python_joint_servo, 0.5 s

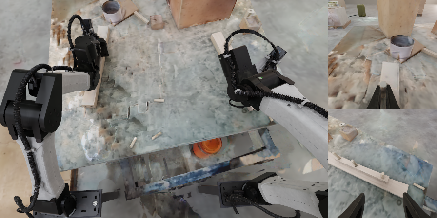R joints 20 83 61 -43 50 58, 342 -313 177, 52 -62 -59, -77 -64 0, 56. L joints -10 132 75 42 -13 -3, 607 232 78, 97 6 -25, 6 -100 0, 8. Camera 42 14 708, 36 -5 -93, -6 -100 4
right.servo_j([0.348, 1.456, 1.073, -0.751, 0.864, 1.015])
right.gripper.move(0.056)
left.servo_j([-0.174, 2.299, 1.307, 0.732, -0.232, -0.058])
left.gripper.move(0.008)

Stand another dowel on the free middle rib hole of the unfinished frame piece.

left.servo_j([-0.176, 2.267, 1.285, 0.724, -0.235, -0.058])
left.gripper.move(0.038)
